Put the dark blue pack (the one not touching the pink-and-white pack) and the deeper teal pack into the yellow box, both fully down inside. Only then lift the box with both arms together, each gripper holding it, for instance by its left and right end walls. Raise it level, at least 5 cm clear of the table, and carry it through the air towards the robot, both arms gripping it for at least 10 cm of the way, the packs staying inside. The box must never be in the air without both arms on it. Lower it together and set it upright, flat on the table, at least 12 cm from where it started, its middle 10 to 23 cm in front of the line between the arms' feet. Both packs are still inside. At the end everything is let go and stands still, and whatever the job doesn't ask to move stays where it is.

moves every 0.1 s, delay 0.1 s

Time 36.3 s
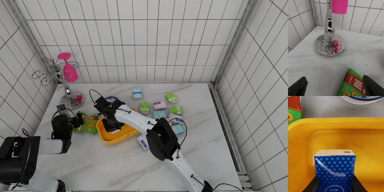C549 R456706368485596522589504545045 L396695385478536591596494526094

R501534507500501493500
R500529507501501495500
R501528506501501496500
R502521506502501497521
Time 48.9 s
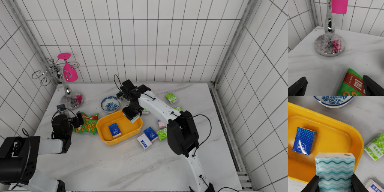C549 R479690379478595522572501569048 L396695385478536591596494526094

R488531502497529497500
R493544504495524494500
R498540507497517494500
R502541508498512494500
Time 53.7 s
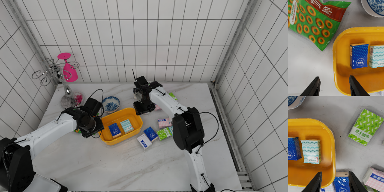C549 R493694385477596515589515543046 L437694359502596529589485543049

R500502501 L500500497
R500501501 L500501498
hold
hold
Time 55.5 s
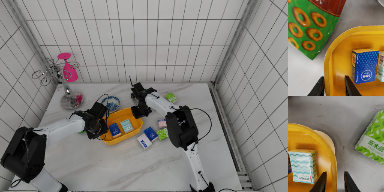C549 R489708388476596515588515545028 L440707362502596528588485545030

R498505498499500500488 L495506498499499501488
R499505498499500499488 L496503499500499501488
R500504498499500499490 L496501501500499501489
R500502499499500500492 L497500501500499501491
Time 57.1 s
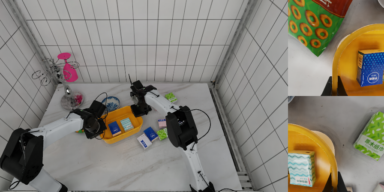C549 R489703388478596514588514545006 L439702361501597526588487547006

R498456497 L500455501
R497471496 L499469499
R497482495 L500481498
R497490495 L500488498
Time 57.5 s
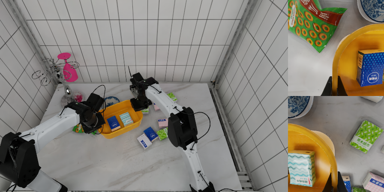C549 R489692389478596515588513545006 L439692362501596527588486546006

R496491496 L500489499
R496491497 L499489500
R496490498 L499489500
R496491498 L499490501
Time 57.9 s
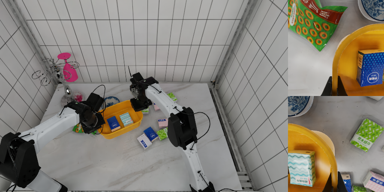C549 R490692388478596514588514545006 L439691361501597526588486546006

R496493499 L499492501
R497496499 L500495502
R497497500 L500496502
R498498501 L501498503
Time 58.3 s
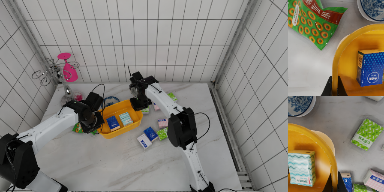C549 R489690388477596514588514545006 L439690361501597526588487546006

R498498501 L501498503
R498498501 L501498503
R499499501 L501498503
L501499503
L501499503
L501499503
L501499503
L501499503
L502499502
L502499502
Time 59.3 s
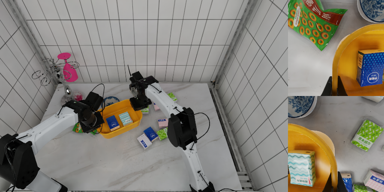C549 R489690388477596514588514545006 L438689361500596527588487546006

L502500502
L502500501
L502500501
L502500501
R502500484500503500500 L501500492500503500500
R503500469500506500500 L500500483500506500500
R504499467500507499500 L500500480500507499500
R503494465502507498500 L500499476501507498500
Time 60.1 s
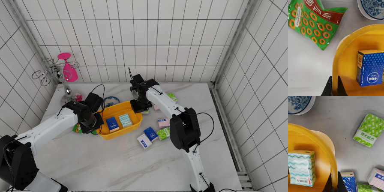C549 R489691381476596515590516539006 L437689358500596526590488542006

R503495463502507498500 L500500476501508498500
R506499456501509498500 L502503473500510498500
R505499468501507498500 L504503480500507498500
R505499468501507498500 L504503480500507498500
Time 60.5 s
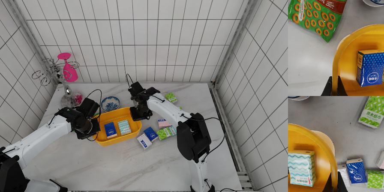C549 R490689369478596518594516531006 L436688350502596527593488534006

R505500465500507498500 L503505479499508498500
R506502457500509498500 L503506473499510498500
R505500467500507498500 L504505479499507497500
R504499467501507498500 L504504479499507497500
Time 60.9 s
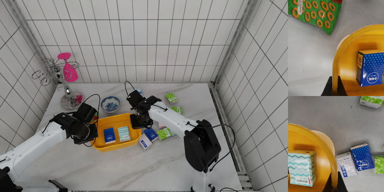C549 R490689358480596520596516523006 L435688343505596527596488525006

R504501465501507498500 L505505479499508498500
R505502457500509498500 L505507473498510498500
R504501468500507498500 L505506479499507497500
R503501469501507498500 L505506480499507497500
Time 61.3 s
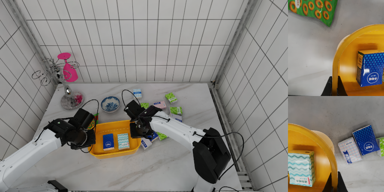C549 R491689348482596522598515516006 L435687338507596527598488518006

R503502466500507499500 L506508478498508497500
R505504458500509499500 L507509474498510498500
R503502469500507499500 L506507480498507497500
R502512478501505499500 L506518484498505497500
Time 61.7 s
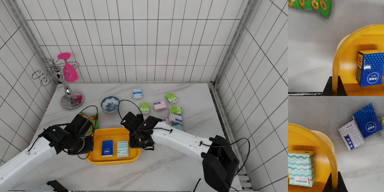C549 R492689334485596524599514506006 L434688330509596527599488508006

R501524484501503499500 L506530487498503497500
R501536490 L506542491498502497500
R500539499 L506545496
R500533507503499500500 L505539501
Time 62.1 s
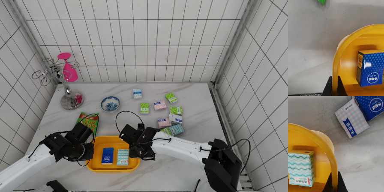C549 R492698328486597522599514502006 L435697326512596524599487504006

R498530509503498500500 L504534502
R498523509503498500500 L503527502
R498519509503498500500 L503522502
R498514509503498499500 L502517502
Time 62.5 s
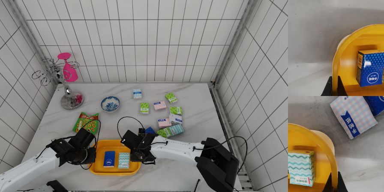C549 R492706328486596523599514501006 L435705326512596525599487503006

R498512509503498499500 L502515501
R498508509503497499500 L502512501
R498506509503497500500 L502510501
R498505509503497500540 L502508501499498499540
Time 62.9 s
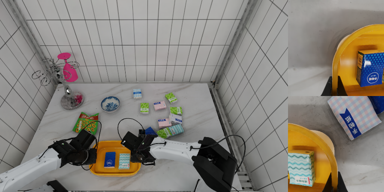C549 R493708328487596523599513501006 L435707327512596525599487503006

R498504509503497500540 L502507500499498499540
R501504509503498498529 L498509496497498500528
R506506509503498496506 L493512488493498503505
R508505508503499495500 L492513486492499504500
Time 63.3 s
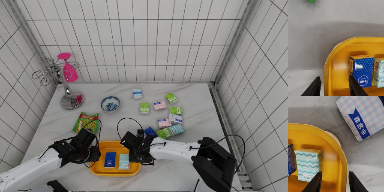C549 R490708328483596522598517502049 L438706330516594531598482503049

R508503507503499496500 L492512486493499503500
R507501506503499497500 L492509487494500503500
R506501504502500497500 L494506490496500502500
R507487499 L495488491
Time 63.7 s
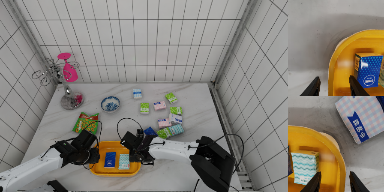C549 R491708329484596524599515504049 L436709327513596525599486505049

R508473493 L495472490
R514451489 L490450489
R517430490 L486434490
R520431493 L480440491
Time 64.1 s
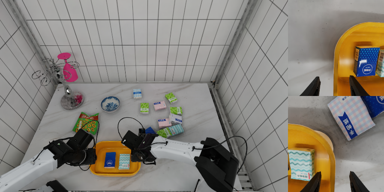C549 R494699328486596525599513504049 L434697325514595527599484505049

R525444493 L474454490498501502500
R523471492497500497500 L480478489495503503500
R517487493496500497500 L489490491496504503500
R508493494497499498500 L497495495498505501500
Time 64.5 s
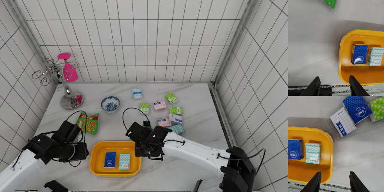C549 R499687327486596525599513504049 L428687323512596525599485508049

R502492495 L500494499501503500500
R500491496 L501493503502503500500
R498491497 L501493504503502499500
R497491498500500503500 L501493504503502499500
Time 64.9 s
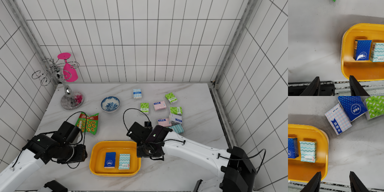C549 R501687327488596524599511504049 L428687322512597523599486506049

R497493498500500503500 L501494504
R498495498 L501496503
R499498499 L501498502
hold
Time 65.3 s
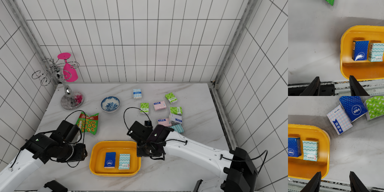C549 R500685327486596524599513504049 L428685323513596524599485504049

hold
hold
hold
hold
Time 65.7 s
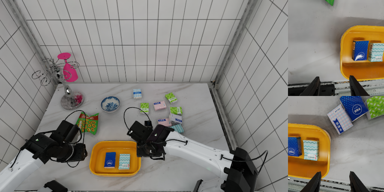C549 R500685326486596524599513505049 L428685323513596524599485504049

hold
hold
hold
hold
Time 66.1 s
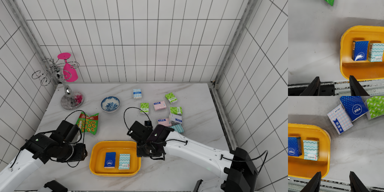C549 R500685326486596524599513505049 L428685323513596525599485504049

hold
hold
hold
hold
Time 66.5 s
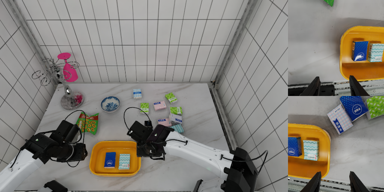C549 R500685326486596524599513504049 L428685323513596525599485504049

hold
hold
hold
hold
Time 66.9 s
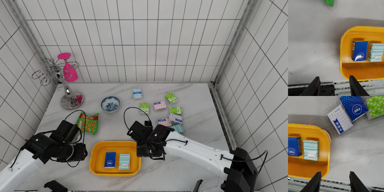C549 R500685326486596524599513504049 L428685323513596525599485504049

done
